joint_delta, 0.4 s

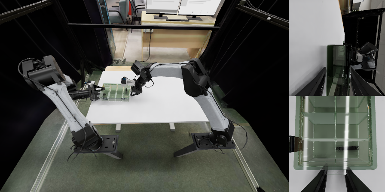R joints 47 141 114 -40 -23 -39, 333 145 26, -4 53 -85, 100 2 -4, 40. L joints 34 134 73 -68 72 43, 335 346 39, 37 -89 -25, 5 -25 97, 55. Camera -109 81 571, 60 -4 -80, -3 -100 2

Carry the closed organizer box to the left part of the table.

R491495486532467483460 L525482507419474524520
